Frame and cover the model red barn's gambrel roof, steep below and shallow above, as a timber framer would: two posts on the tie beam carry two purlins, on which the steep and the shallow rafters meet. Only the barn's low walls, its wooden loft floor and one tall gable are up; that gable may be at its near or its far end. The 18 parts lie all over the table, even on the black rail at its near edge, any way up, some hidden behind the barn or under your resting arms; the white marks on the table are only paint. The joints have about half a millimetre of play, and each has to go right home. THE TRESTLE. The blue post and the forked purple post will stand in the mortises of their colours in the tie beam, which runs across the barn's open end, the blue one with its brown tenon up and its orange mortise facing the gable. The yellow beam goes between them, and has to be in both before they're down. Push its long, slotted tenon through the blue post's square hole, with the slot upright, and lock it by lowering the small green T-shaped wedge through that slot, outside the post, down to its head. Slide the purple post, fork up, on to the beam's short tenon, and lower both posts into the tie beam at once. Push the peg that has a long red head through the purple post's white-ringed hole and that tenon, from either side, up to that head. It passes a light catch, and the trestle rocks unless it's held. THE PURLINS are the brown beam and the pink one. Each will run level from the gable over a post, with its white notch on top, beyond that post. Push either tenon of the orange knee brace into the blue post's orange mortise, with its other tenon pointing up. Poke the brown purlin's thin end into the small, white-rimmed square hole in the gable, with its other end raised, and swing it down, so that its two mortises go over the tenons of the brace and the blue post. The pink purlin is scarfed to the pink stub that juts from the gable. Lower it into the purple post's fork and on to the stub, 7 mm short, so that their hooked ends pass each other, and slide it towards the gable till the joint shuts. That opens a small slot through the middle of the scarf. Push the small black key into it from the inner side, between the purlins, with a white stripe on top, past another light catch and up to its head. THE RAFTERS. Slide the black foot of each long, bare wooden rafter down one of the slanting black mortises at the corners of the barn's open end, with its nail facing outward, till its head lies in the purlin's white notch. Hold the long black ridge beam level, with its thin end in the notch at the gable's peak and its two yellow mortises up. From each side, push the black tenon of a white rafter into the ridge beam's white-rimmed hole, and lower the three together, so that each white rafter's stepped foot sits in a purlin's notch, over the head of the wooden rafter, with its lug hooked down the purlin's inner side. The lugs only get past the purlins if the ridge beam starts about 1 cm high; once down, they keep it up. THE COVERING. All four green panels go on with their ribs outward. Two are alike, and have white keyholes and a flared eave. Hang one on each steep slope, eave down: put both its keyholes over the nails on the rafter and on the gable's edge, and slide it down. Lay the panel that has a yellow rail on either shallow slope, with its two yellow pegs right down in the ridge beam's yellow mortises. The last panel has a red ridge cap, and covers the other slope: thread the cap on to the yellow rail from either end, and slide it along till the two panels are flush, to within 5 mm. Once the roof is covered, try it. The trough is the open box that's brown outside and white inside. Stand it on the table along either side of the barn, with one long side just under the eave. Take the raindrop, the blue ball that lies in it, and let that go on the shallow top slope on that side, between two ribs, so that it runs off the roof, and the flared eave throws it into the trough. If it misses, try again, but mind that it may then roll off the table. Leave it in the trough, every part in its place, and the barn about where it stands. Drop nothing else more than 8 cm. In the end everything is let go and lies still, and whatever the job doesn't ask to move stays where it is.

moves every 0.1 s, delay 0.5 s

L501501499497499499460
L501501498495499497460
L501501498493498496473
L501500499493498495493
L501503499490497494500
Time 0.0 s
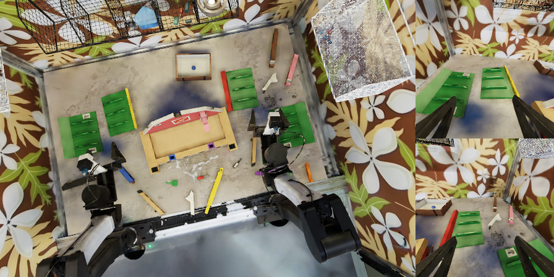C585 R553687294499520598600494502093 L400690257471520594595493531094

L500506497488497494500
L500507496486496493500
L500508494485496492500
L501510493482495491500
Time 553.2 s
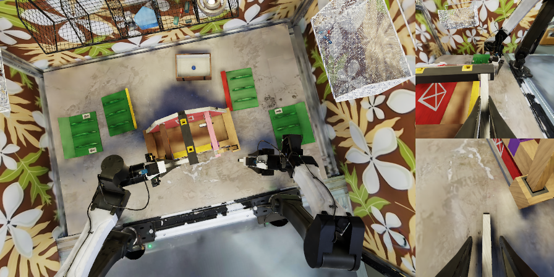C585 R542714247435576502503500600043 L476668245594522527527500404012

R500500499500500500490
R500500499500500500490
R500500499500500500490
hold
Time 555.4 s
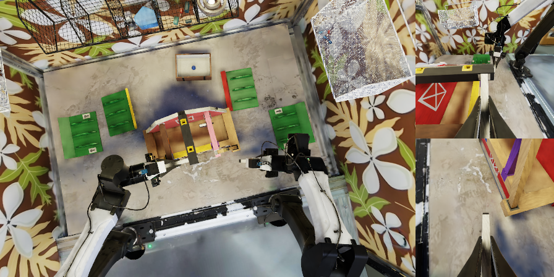C585 R541699247434575502500497600011 L476668245594522527527500404012

R464436494493489517490
R460452501492490516490
R461465509491493514490
R462474514492495512490
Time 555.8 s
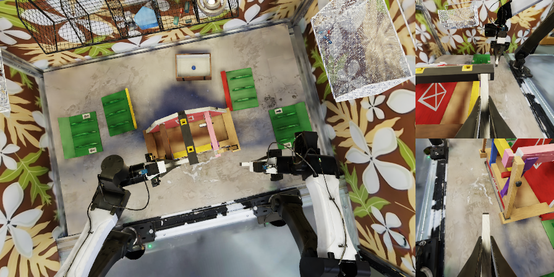C585 R539683245428569498495497600011 L476668245594522527527500404012

R475483515494499509490
R474486520497499508490
R472489522497499508490
R468489524498497508490
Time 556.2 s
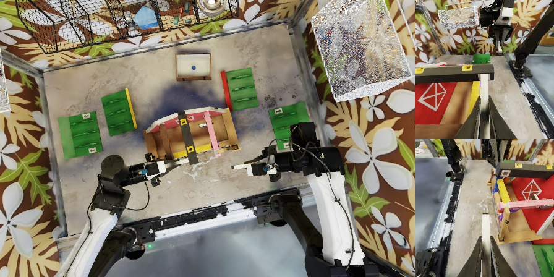C585 R528666244420558486481497598011 L476668245594522527527500404012

R473490523498498508490
R477495520499500507490
R480499515500500506490
R482503512500500504490
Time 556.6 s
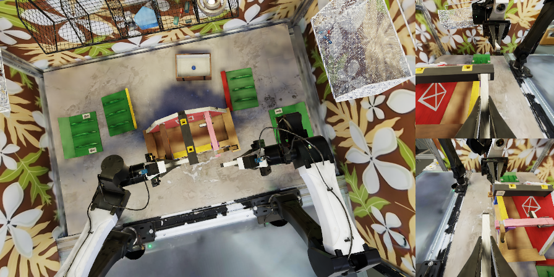C585 R519661247416550479476501597011 L476668245594522527527500404012

R488504509
R492508507
R494510505
R494512503
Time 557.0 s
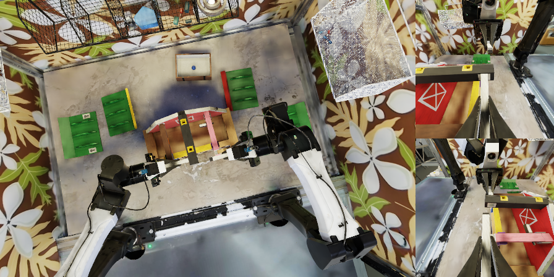C585 R511659252414545475473502596011 L476668245594522527527500404012

R494512502
R493511502
R492509502
R494506502
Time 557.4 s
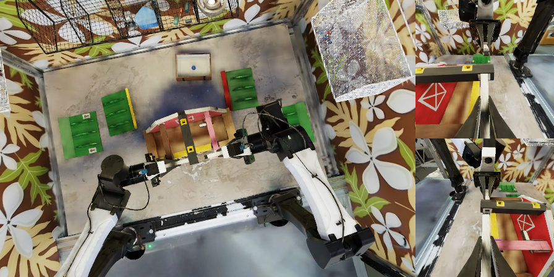C585 R507660254413543475472500596011 L476668245594522527527500404012

R496504503
R499503503
R499503503
R499503502
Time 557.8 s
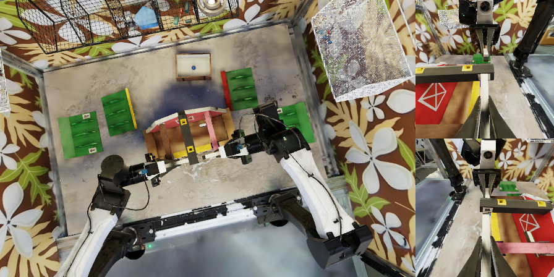C585 R506662253413542474472501596011 L476668245594522527527500404012

R500503502
R500503501
R500502501
hold
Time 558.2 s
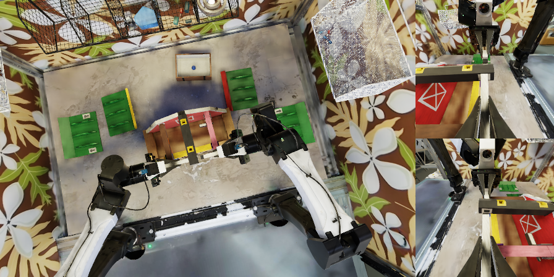C585 R505663253413542475473501596011 L476668245594522527527500404012

hold
hold
R499501500
R498502500500500501490
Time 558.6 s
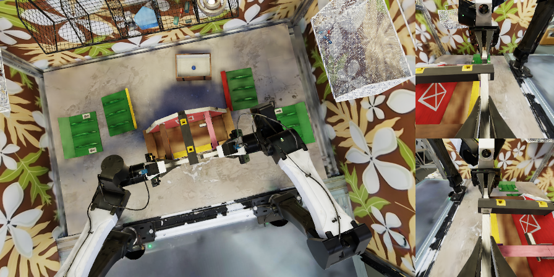C585 R505663254413542475473501596011 L476668245594522527527500404012

R496502500
R495502499499500502490
R495500499
R495500499
R496498500
R497497500
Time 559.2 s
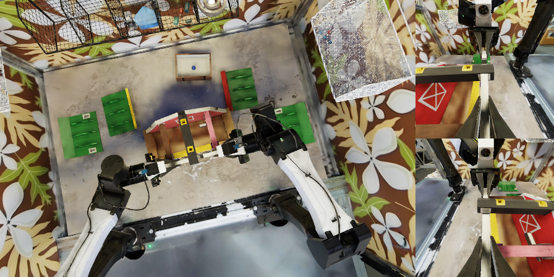C585 R504664254413542475473501596011 L476668245594522527527500404012

R499496500
R499496499
R499497499
R499497499
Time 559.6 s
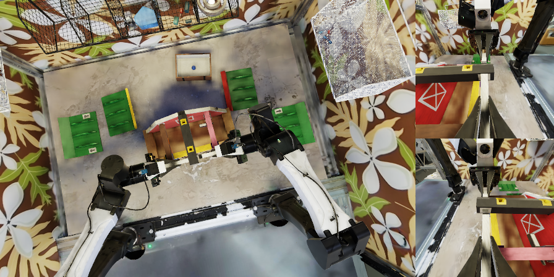C585 R503665253412541475474502596011 L476668245594522527527500404012

R500497499
R500498499
hold
hold
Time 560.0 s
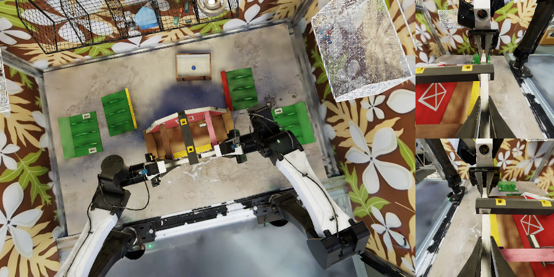C585 R503665254412541475474502596011 L476668245594522527527500404012

R500498499501499501490
R500498499
hold
R500499499
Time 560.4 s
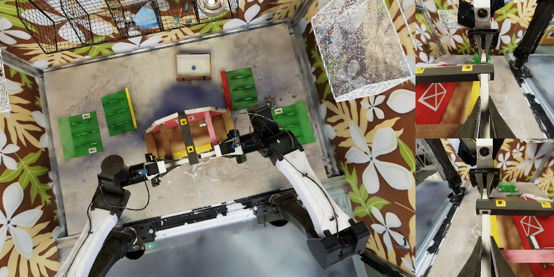C585 R503665254412540475473502596011 L476668245594522527527500404012

hold
hold
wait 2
R499500499
R498500499
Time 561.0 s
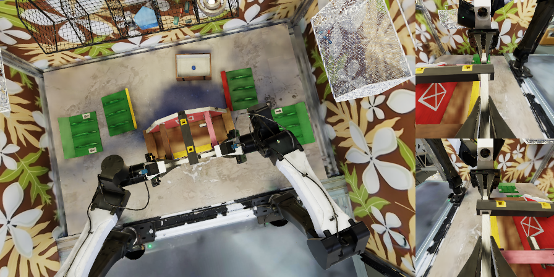C585 R502664253412539474473502596011 L476668245594522527527500404012

R497500499
R497501501500501501490
R497502501
R495502501499501502490
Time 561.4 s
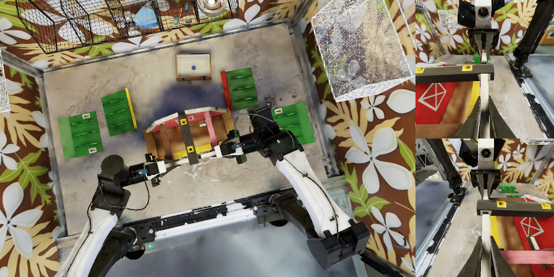C585 R503664253412539474473501596011 L476668245594522527527500404012

R494502501
R493502501499500503490
R500500500500500500490
R500500500
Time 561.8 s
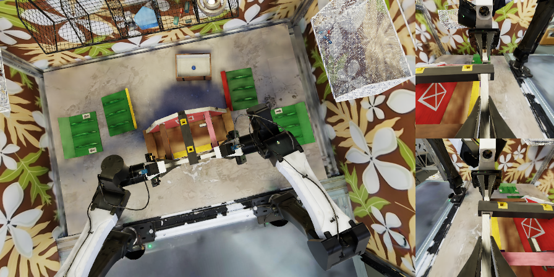C585 R502664253412539474472501596011 L476668245594522527527500404012

L502499499
L502499499
hold
hold
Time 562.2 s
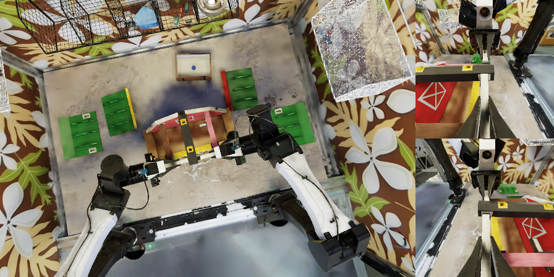C585 R502664252411538474473502596011 L475668245594522527527499404012

R500499502
R500498503502500499490
R500498503
R500499504
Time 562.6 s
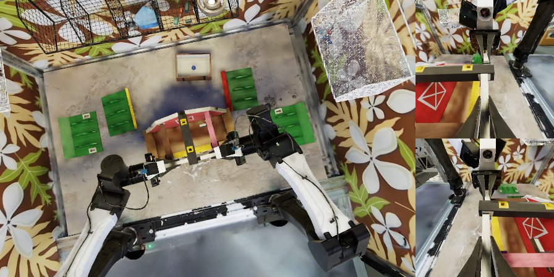C585 R502665252411538474473503596011 L475668245594522527527499404012

R499499505
R498500505
R498500505
R497501506
R497501506
R496501506
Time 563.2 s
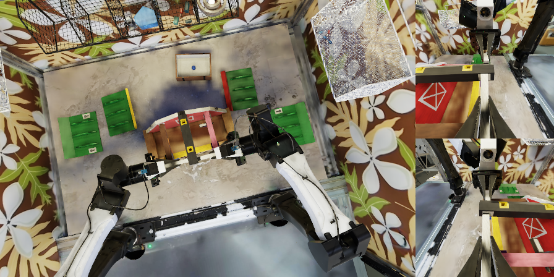C585 R502664252411538474473502596011 L476668245594522527527500404012

R496501506
R496501506
R496501506
R496501506
R500500500500500500490
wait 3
R501500501
R503501502
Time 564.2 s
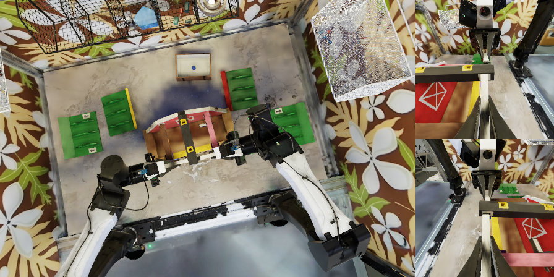C585 R502664252412539474473502596011 L476668245594522527528500404011

R505501504
R506501505
R507501506
R507501505
R507502504
R506503502497502500490
R504502501497501500490
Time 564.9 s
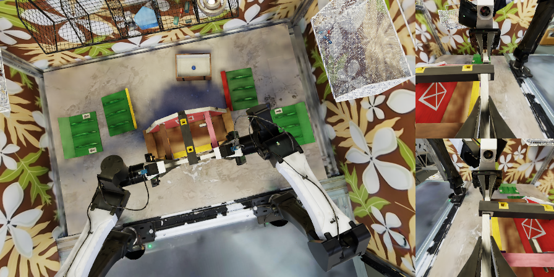C585 R502664252412539474472501596011 L476668245594522527528500404011

R502502499497501500490
R501502499497501500490
R500502499497501500490
R500502499497502500490
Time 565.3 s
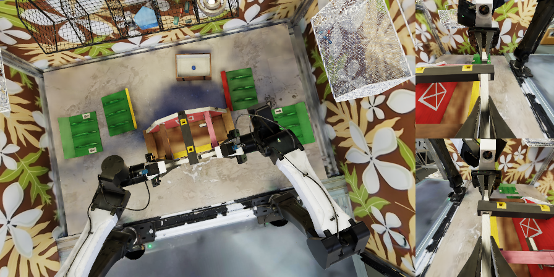C585 R503664253412540474471499596011 L476668245594522527528500404012

R499502499497501500490
R500503498497501500490
R501503498497501499490
R502503498497501499490
R502503498
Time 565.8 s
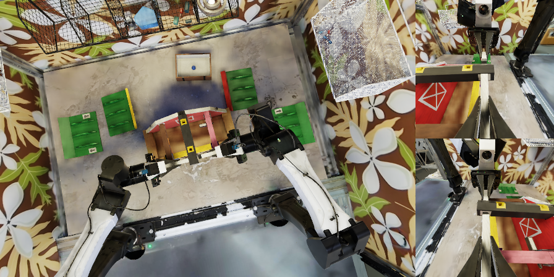C585 R503664254412540474472499596011 L476668245594522527528500404012

R502504498
R502503498
R502503498
R502503498
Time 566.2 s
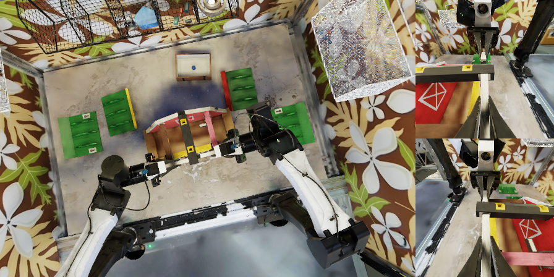C585 R502663254412539474472500596011 L476668245594522527528500404012

R502503498
R501503498
hold
hold
hold
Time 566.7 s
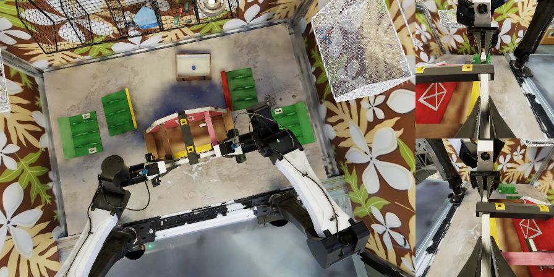C585 R502663254412539474472501596011 L476668245594522527528500404012

hold
R500499501501501501490
R500499502
R499499502
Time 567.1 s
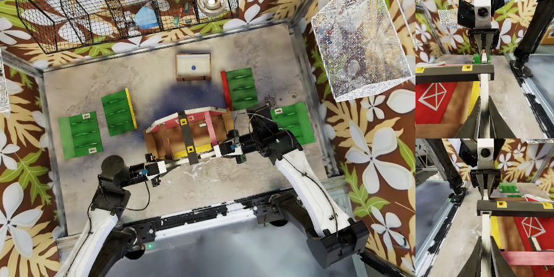C585 R502665253412540474472503596011 L476668245594522527528500404012

R498499502
R498499502
R498500501
R498500500
R498500500
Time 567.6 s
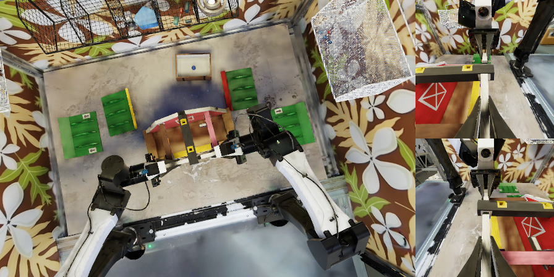C585 R502664253412539474473502596011 L476668245594522527528500404012

R497500499501500501490
R497500499
R497500498
R497501497500499500490
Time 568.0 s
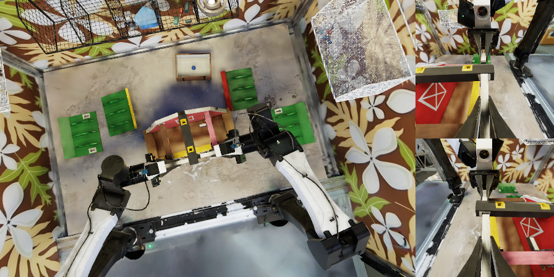C585 R502664254411539475474502596011 L476668245594522527528500404012

R498501498
R498500498
R498501498
R498501498
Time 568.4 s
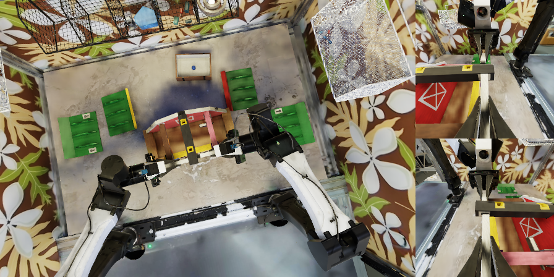C585 R502664254411539476474501597011 L476668245594522527528500404012

R498501498
R498501498
R500500500500500500490
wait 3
R501500501
R502500503500499499490
R503500503
R503500503
R503500504
R503499505
R502498506
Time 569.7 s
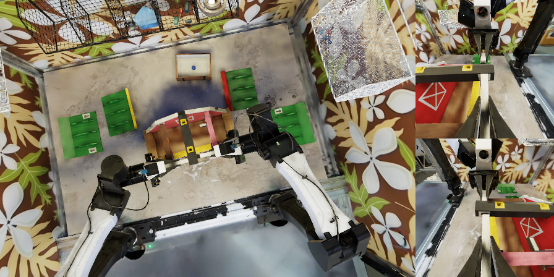C585 R502664254411539476474501597011 L476668245594522527528500404012

R502498506
R502498507
R501498506
R501499504
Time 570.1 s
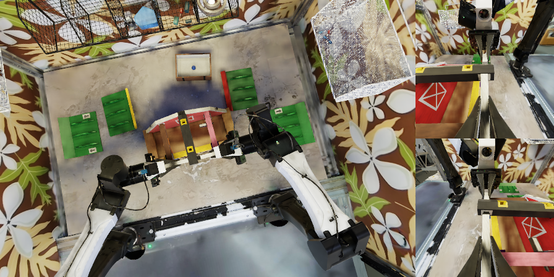C585 R502665253412539474473502596011 L476668245594522527528500404012

R501499503
R501499502
hold
hold
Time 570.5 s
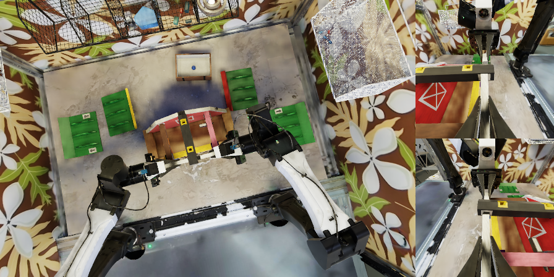C585 R502665253412539474472502596011 L476668245594522527528500404012

hold
hold
R500500499
R499500498500499501490
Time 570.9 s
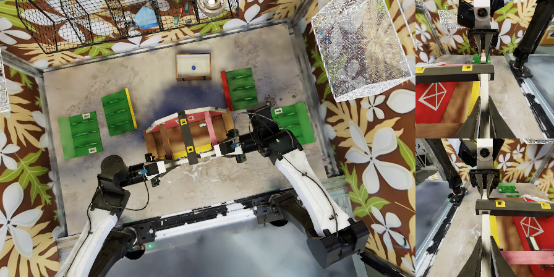C585 R502664254412539474473502596011 L476668245594522527528500404012

R499500498
R498500497
R498501497
R498501496500498500490
R498501497
R498501496
R498500497
R498499497
R498499497
R498499497
R498499497
R498499498
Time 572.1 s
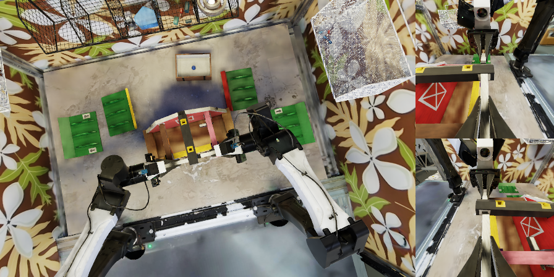C585 R502665254412539474472502596011 L476668245594522527528500404012

R499499499
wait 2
R499500499
R499500499499501501490
R498500499
R498500499
R498500499
R498501499
R498501499501500503490
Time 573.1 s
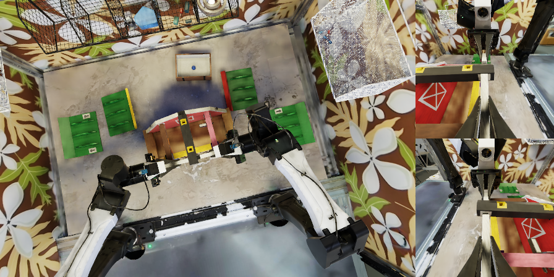C585 R502664253412539473472502596011 L476668245594522527528500404012

R498501499501500503490
R498501499501500504490
R498501499500501504490
R498501499500501504490
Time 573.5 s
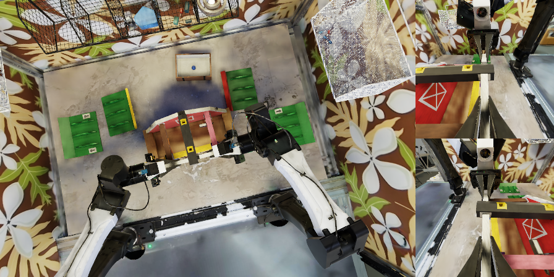C585 R501664253412539473472504596011 L476668245594522527528500404012

R498501499500501504490
R499500499501501503490
hold
hold
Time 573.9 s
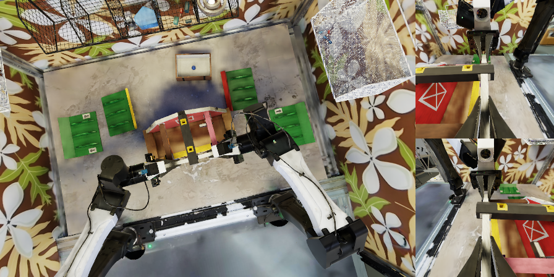C585 R500665253411537472472503596011 L476668245594522527528500404012

hold
hold
hold
hold
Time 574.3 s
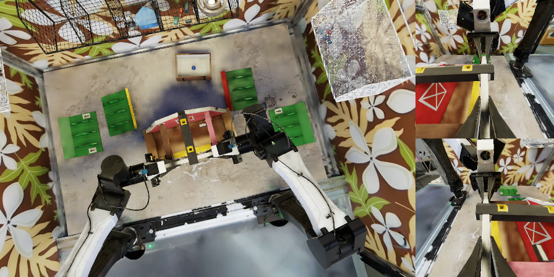C585 R499665253410535472472504596011 L476668245594522527528500404012

hold
hold
hold
R501500500500500502490
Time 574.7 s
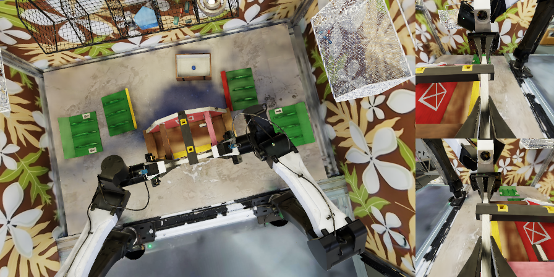C585 R499665252410534473472503596011 L476668245594522527528500404012

R500500500500500504490
R500501501499500505490
R500501500498500506490
R500501500498500506490
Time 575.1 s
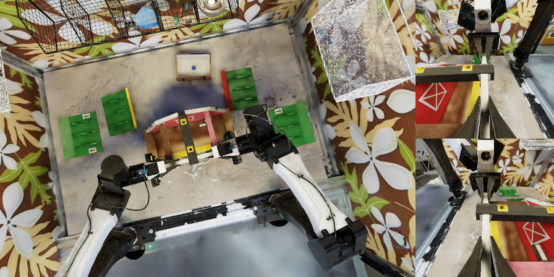C585 R499665252410534473472502596011 L476668245594522527528500404012

R500501500498500506490
R499501499498499506490
R499501500497499506490
R499501500497499506490
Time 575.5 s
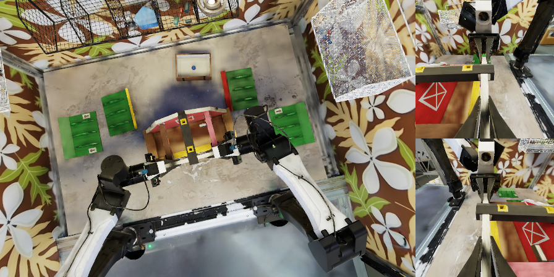C585 R499666252409532474473500596011 L476668245594522527528500404012

R500501500497500505490
R500500500498500504490
hold
hold
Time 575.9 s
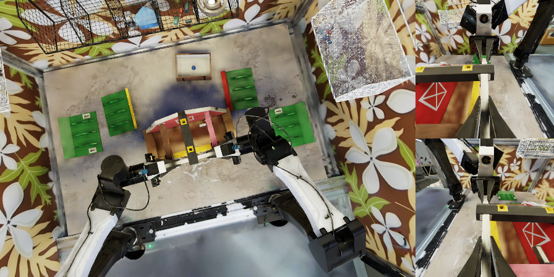C585 R499666252407526474473500596011 L476668245594522527528500404012

hold
hold
hold
R501500501 L501501500
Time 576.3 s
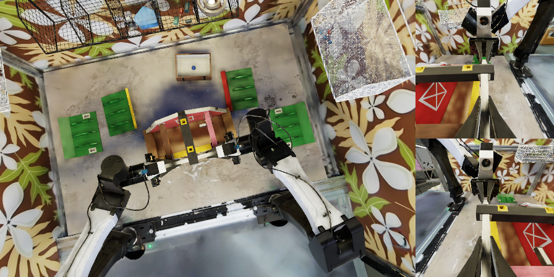C585 R499666252406521474473500596011 L476668245594522527528500404012

R501500501 L501502500
R501501501 L501502500
R501502501 L500503501
R501503501 L500504501
